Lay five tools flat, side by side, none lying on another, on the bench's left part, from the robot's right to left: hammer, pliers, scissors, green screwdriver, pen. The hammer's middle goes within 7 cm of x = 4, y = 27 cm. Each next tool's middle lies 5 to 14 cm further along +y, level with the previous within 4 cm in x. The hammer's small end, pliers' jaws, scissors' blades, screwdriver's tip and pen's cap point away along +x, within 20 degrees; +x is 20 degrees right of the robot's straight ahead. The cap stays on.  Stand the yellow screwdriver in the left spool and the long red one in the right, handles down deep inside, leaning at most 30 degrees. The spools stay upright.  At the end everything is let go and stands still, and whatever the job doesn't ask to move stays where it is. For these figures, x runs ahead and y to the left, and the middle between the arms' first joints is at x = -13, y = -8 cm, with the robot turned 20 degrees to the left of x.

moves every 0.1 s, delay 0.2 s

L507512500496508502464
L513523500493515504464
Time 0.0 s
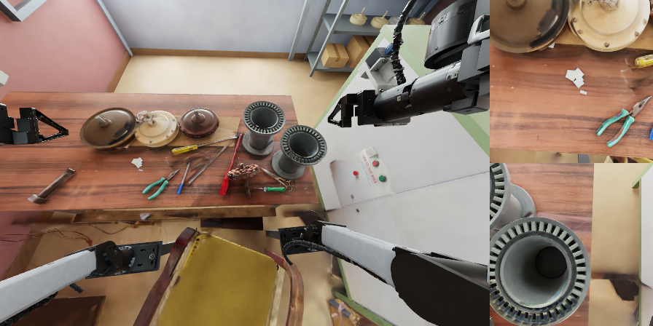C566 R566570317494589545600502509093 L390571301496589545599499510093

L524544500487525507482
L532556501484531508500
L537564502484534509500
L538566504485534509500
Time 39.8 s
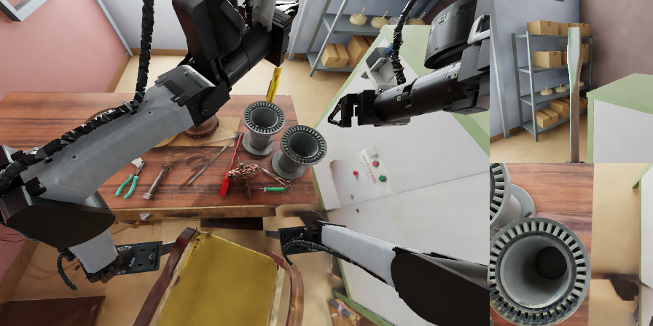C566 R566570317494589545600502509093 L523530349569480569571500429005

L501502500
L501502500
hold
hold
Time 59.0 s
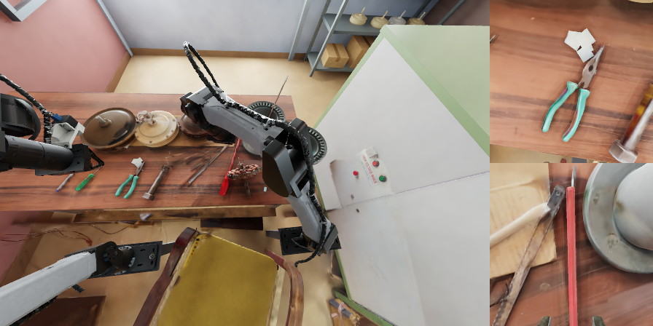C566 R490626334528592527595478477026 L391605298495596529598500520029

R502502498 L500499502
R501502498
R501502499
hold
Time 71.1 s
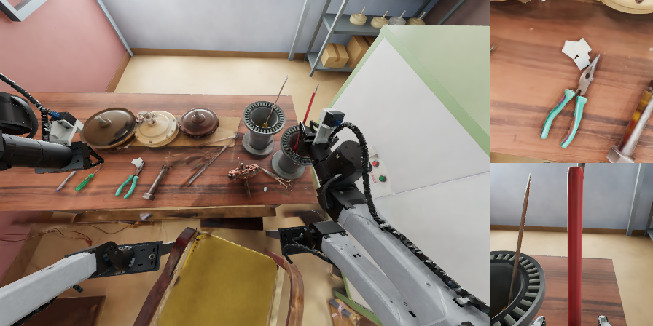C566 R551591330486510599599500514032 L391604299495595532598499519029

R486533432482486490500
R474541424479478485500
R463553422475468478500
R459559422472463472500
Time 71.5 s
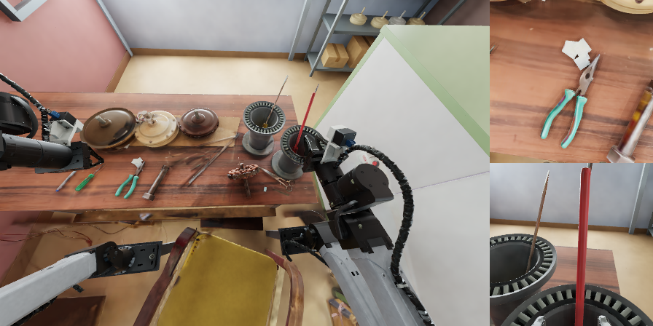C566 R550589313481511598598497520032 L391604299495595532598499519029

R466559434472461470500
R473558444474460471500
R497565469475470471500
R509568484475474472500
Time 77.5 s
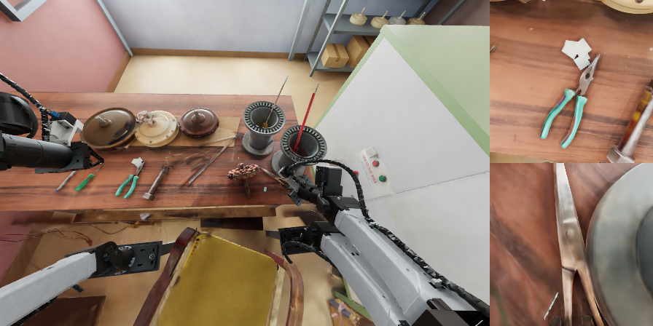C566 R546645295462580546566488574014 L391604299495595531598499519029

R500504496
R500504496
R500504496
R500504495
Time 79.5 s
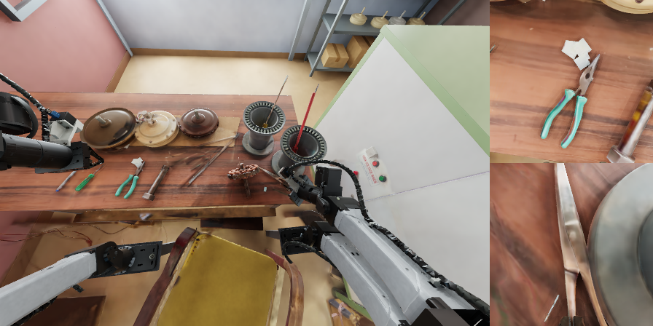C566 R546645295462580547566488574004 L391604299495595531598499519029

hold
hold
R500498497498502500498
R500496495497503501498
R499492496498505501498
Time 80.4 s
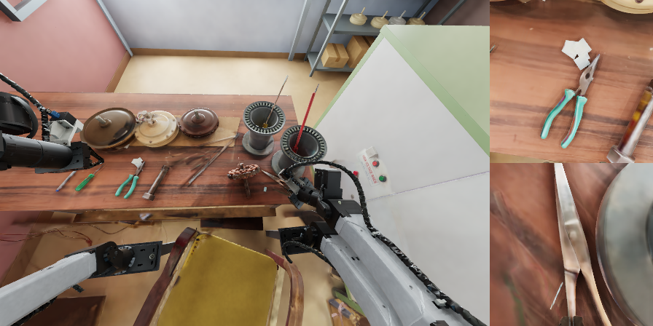C566 R546645292465582545569490572004 L391604299495595531598499519029

R479454519518505505498
R480457522518501506498
R486464523515502506498
R493471522512503506498
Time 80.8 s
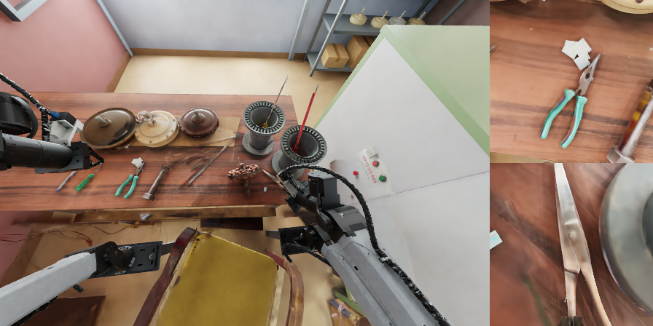C566 R543641290470581550573486567004 L391604299495595531598499519029

R493471522512502507498
R491471522512501507498
R490470523513500507498
R490472521512499507498
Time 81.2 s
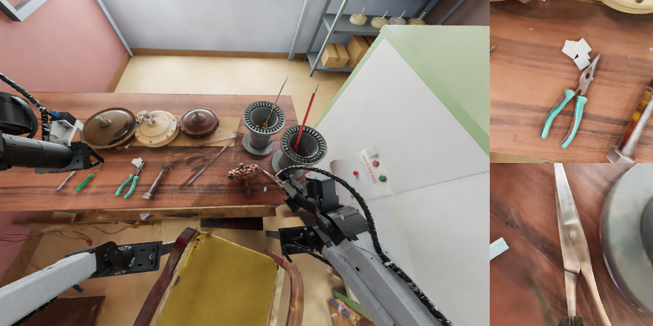C566 R543640290472581551575485565004 L391604299495595531598499519029

R492478518511499506498
R494485513508499504498
R496491508505499502498
R497495505503499501498
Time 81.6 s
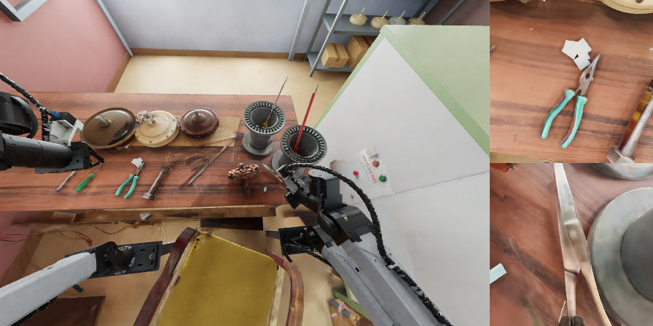C566 R542635294469576557575483563004 L391604299495595531598499519029

R498497502
R499500501
R500501499
hold
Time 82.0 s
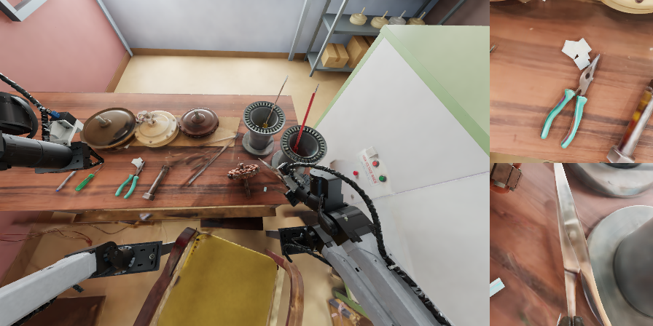C566 R541633296467573560575482563004 L391604299495595531598499519029

hold
R501502499
R501495497497508502498
R500489495495515505498
R493471496496524510498
R489458498498530513498
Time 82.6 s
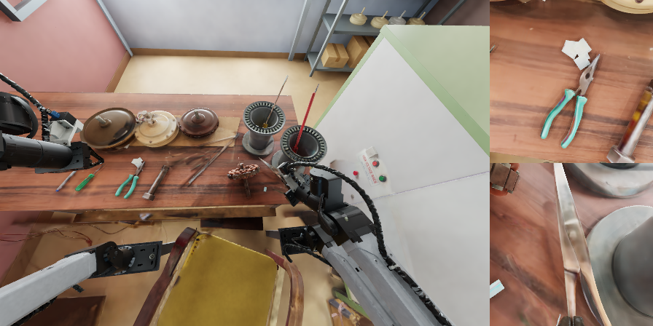C566 R540632296467573560577483562004 L391604299495595531598499519029

R472450498499531515498
R461448500500532515498
R448462496496530510498
R443471495495529507498
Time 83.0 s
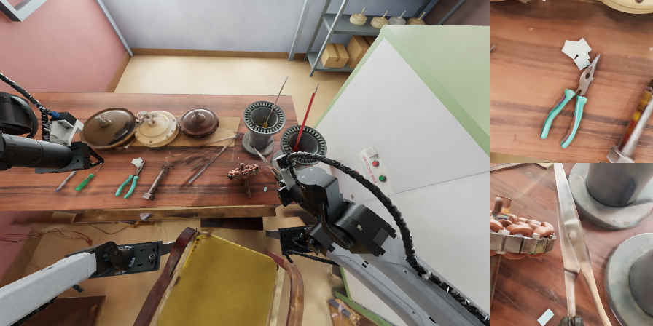C566 R528616293464568564585496552004 L391604299495595531598499519029

R442489495495535503498
R444502494496541500498
R451521495496548495498
R458534495496552491498
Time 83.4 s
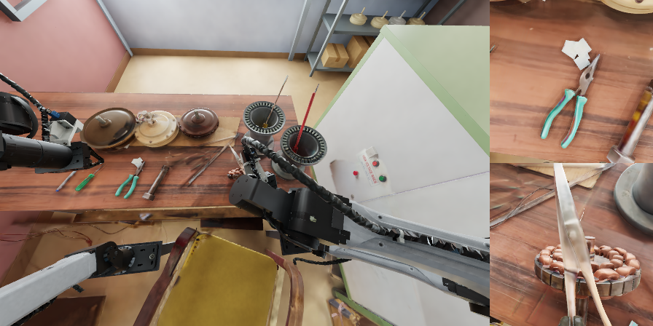C566 R501609289473574562593504535004 L391604299495595531598499519029

R468549500496552487498
R476557503496550485498
R484564506497541486498
R487568508497533489498
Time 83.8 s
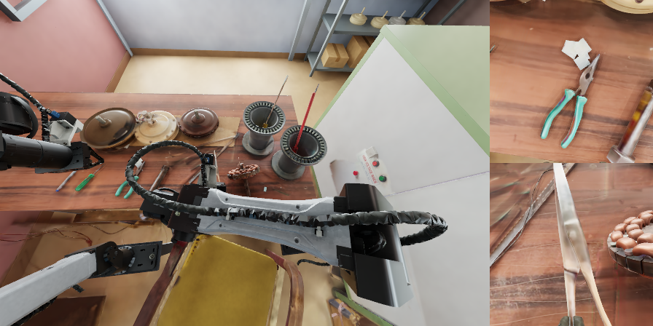C566 R475622287505581558600501491004 L391604299495595531598499519029

R502552507498519489498
R512535508500508488498
R520513505501502488498
R518502503502500490498
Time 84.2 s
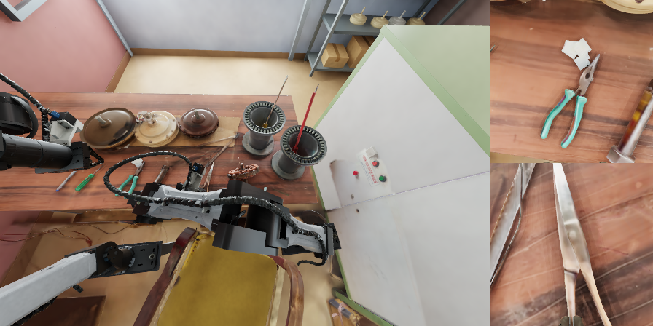C566 R463644289523584549593496463004 L391604299495595531598499519029

R518503503502500490498
R519503502502500490498
R519503503502500490498
R519503503502500490498
R519503502502500490498
R517503503502500491498
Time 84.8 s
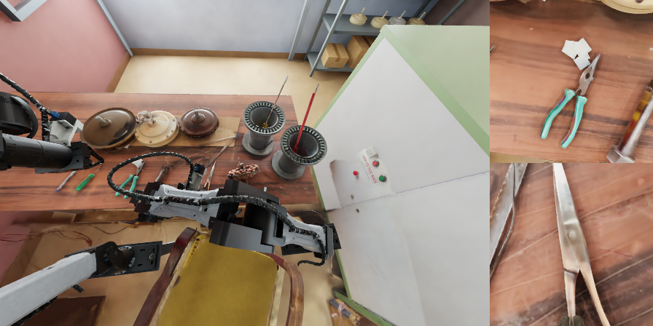C566 R463645289524584549592495462004 L391604299495595531598499519029

R514502502501500493498
R509501502501500495498
R505500501
hold
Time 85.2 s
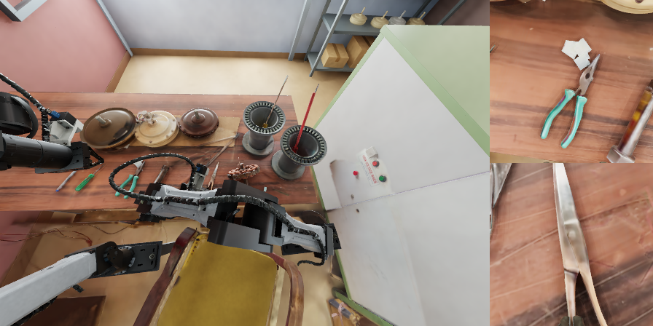C566 R467645290530581550592489462004 L391604299495595531598499519029

hold
hold
hold
R499500499500500501514 L500500500500500500505
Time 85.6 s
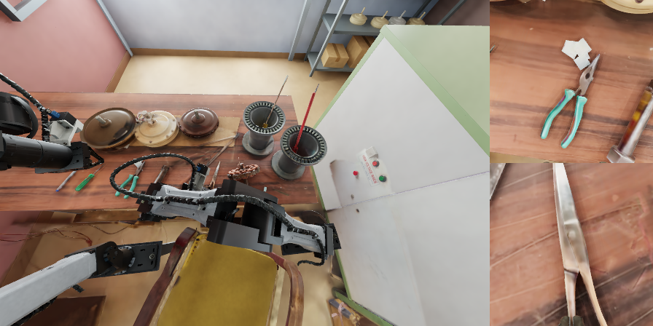C566 R468645290532580550592488462004 L391604299495595531598499519029

R499500500500500501509
R499500499499500501506
R498501499
R497501499
R498501499
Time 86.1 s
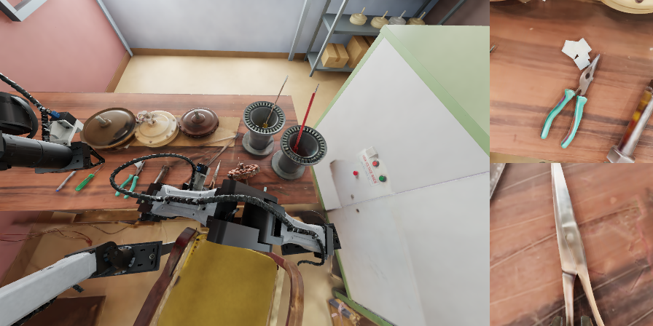C566 R468645290532580551592487462013 L391604299495595531598499519034

R497501499
R499494498
R501488498499500500500
R503473496498495503500 L512503500501499500500
R504458495497491507500 L525507500503498500500
R513440491497480514500 L548513498504500500500
R516427489497471522500 L561514498506500500500
R531427487495462523500 L571515498507501499500
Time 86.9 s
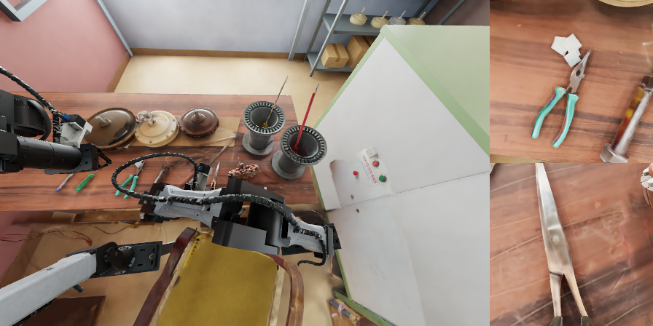C566 R472641289530581550593486466012 L397607298496595531599499516034

R535433488494457522500 L573517499508501499500
R545444488493456518500 L575518499507501498500
R552452487493456515500 L576518500507502497500
R557457485494459512500 L577520501507503497500
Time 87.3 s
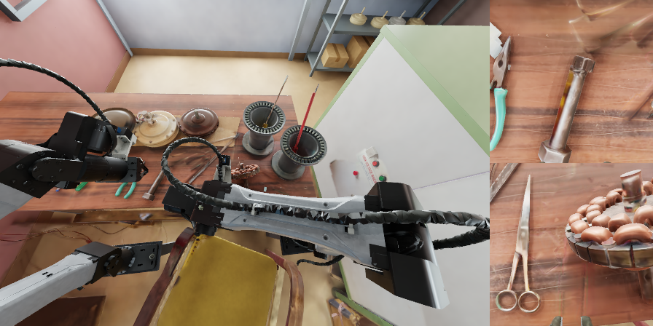C566 R490620285498587549600503497012 L423614295500594533600499502034

R560460483495462510500 L578523499506505498500
R559462482499465508500 L576522498506506498500
R559466481501467507500 L574519499507507497500
R558465481506471504500 L557512500506506498500
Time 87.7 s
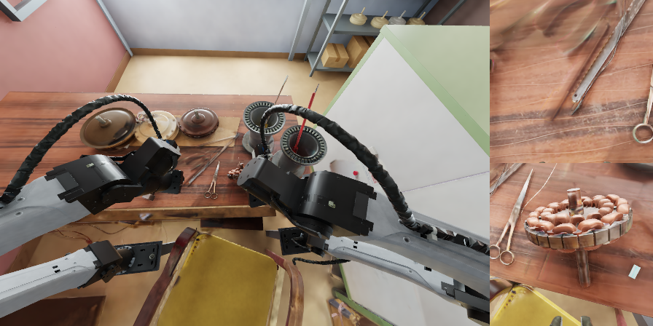C566 R513605283472587540595519526012 L449622291505593535599500487034

R556463482511475501500 L543505501504505499500
R550456484520480495500 L524499505503502499500
R546452487526485490500 L512496506503499499500
R535456492526495490500 L504496507503498499500
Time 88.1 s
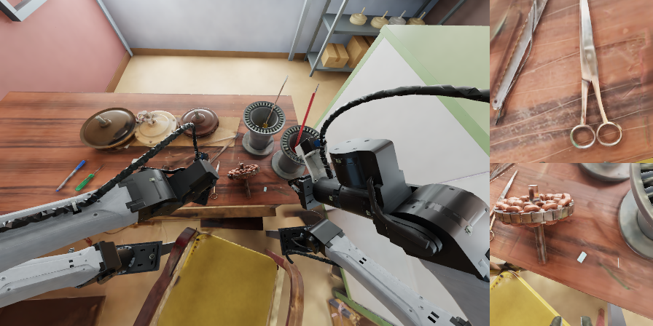C566 R538595282465583543591520536012 L467629287508593535597501475034

R528461498523504493500 L502496507503498499500
R509472500516500496500 L502496507503498499500
R499480501511497499500 L502496506502498500500
R493484501509493500500 L502496505
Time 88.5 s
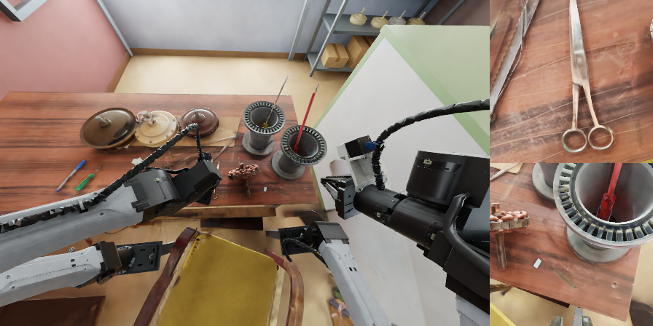C566 R553585281477576560595504530012 L468629288509593536597500475034

R494485501508495500500 L502497504
R493485502508495500500
R494484502508496501500 L498502499
R497486503508498501500 L498501499
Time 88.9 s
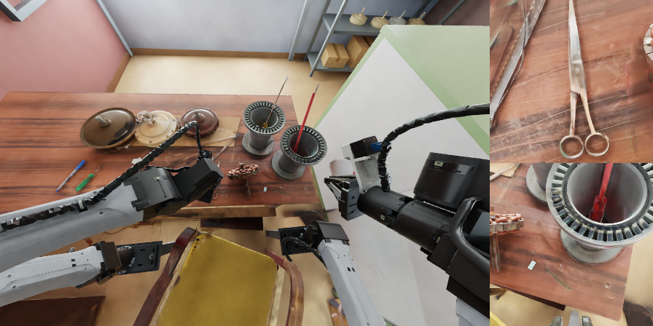C566 R553584281477576561595502532012 L469627289509592538597500476034

R498489504506499501500 L499501499
R498494503504498500500 L499501499
R498496502
R499498501
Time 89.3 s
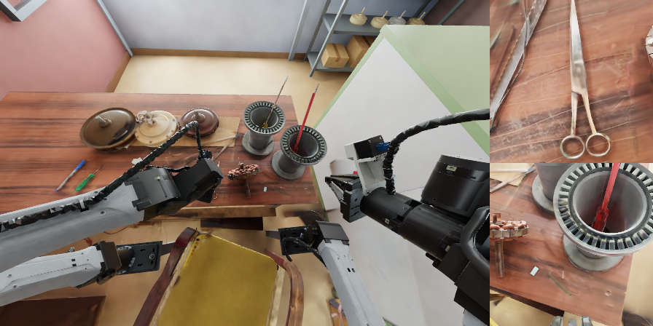C566 R552581281476572565594501534012 L469628289508592538597501477034

hold
hold
hold
hold
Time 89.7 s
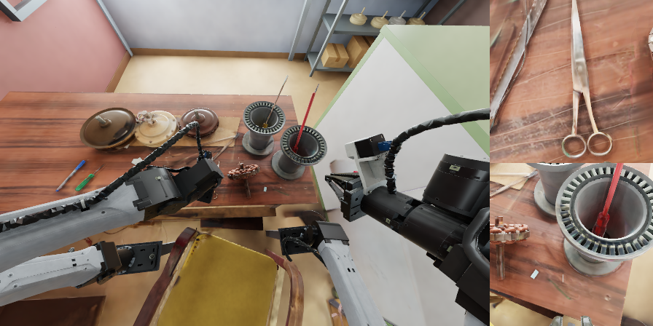C566 R552580281475571566594500535012 L469628289508592538597501477034

hold
L508508507502497497500
L515517515504494495500
L518531520504493495500
L517541522503492496500
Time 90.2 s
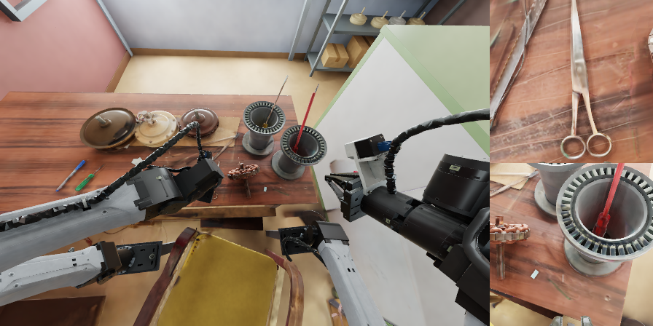C566 R552580281475571566593500535012 L469629290508592538597501478034

L511537518502495497500
L505530514502497498500
L497522509501498499500
L493521505500499501500
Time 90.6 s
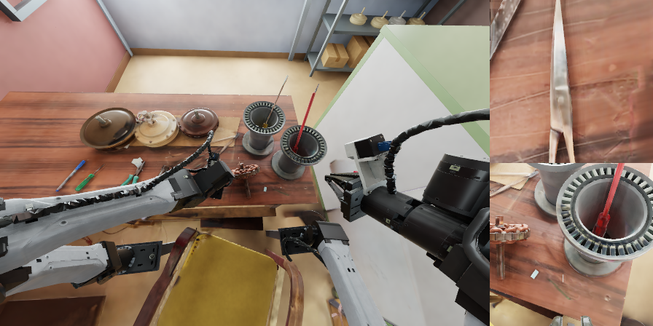C566 R552580281475571566593500535012 L474641294507592538598500483034

L492517502
L492513500
L494507500
L494506500
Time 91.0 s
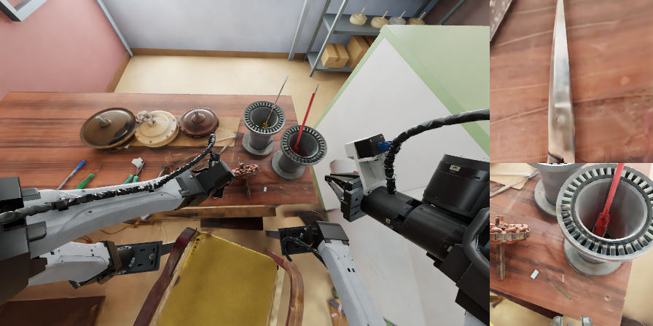C566 R552580281475571566593500535012 L474645296506592539599500484034

L494506500
L494506500
L494505499
L495504499
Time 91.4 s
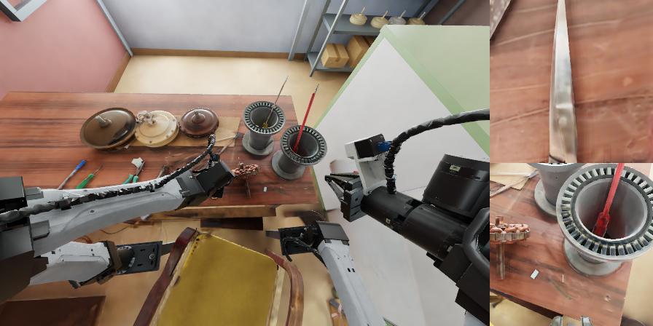C566 R552580281475571566593500535012 L474646296506592539599500484034

L495504498
L495504497
L495504497
L495504497
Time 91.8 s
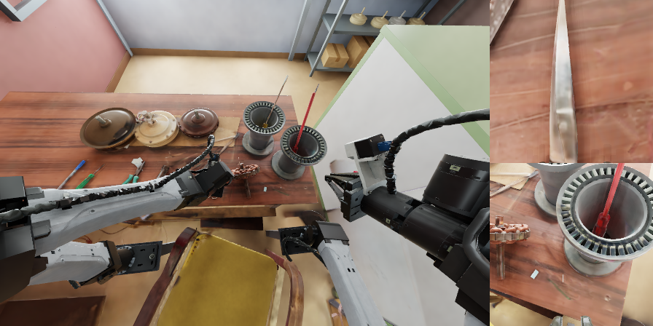C566 R552580281475571566593500535012 L474646297507591540599499484034

L495504497
L495504497
L495504497
L495504497
L495504497498500502466
L495504497498500502466
L495504496498500502484
L496503496498500502484
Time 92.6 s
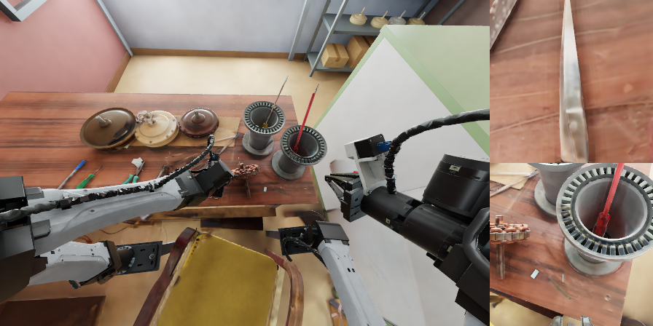C566 R552580281475571566594500535012 L474646297507591541599499484016

L496504496498500501484
L496503496
L497503496
L497503496
L496503496
L496503496
L497503496
L497503496
L497503496
L497503496
L496503496
L497503496
L497503496
L497503496
L493497495497500503490
L490490493496501504490
L480479491496505504490
L472468491496508503490
L459460494498512500490
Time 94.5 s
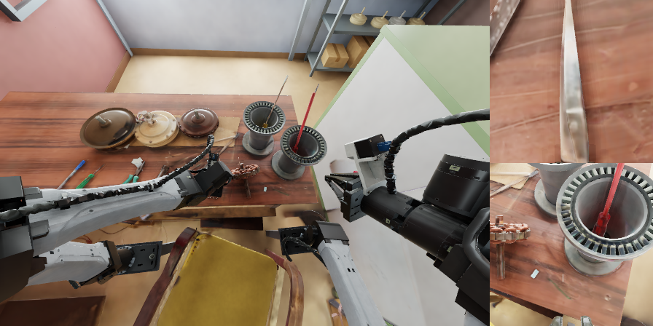C566 R552580281475571566594500535012 L472646296505592539599501483017

L453455501500515496490
L446458505502514494490
L444463507503513494490
L443469506504513494490
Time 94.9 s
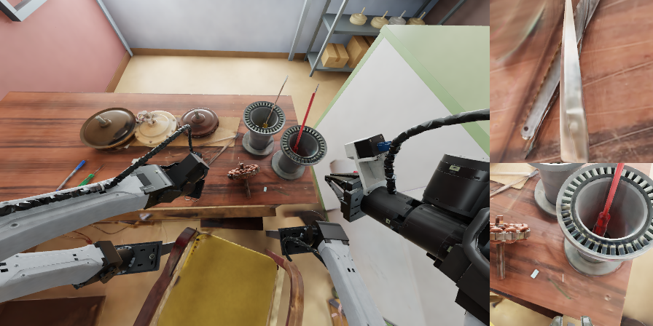C566 R552580281475571566594500535012 L453639293503595531597505478017

L444472506505514494490
L443475508507515494490
L444476511508515494490
L442480513510515495490
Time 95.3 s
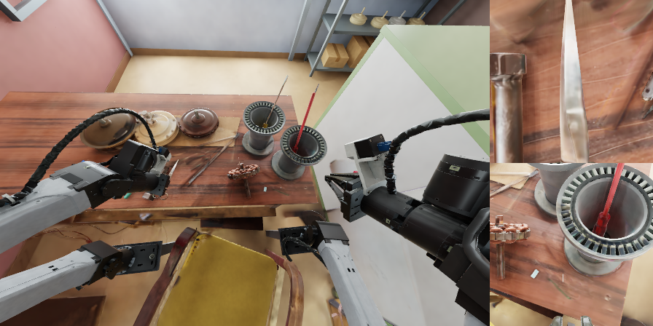C566 R552580281475571566594500535012 L428633293506596529597501476017

L441482516512516497490
L437487516514515498490
L435490518515515500490
L430496521514512502490
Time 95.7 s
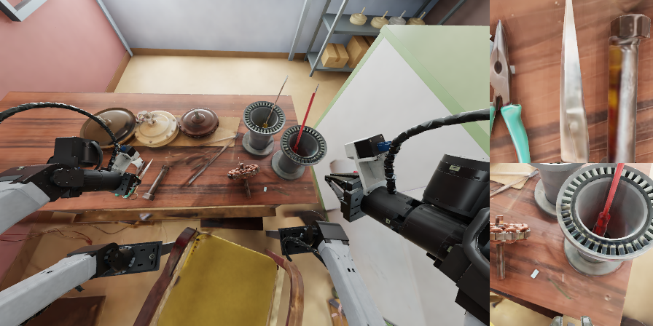C566 R552580281475571566594500535012 L403632292510595528597497476017

L426497527516511504490
L430503534518508507490
L435509537519505509490
L461510530514503506490
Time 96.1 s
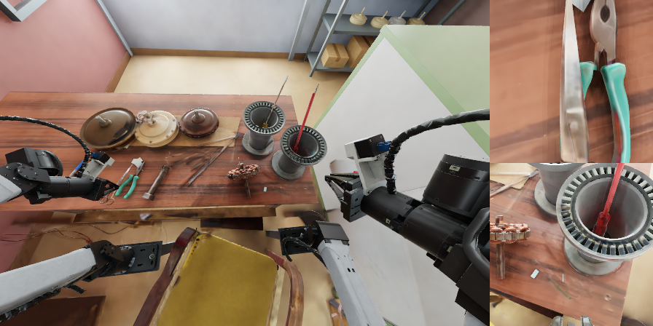C566 R552580281475571566594500535012 L381639289515595527597492476017

L479507523510501503490
L487496521509501504490
L489495519508501504490
L490495518508501504490
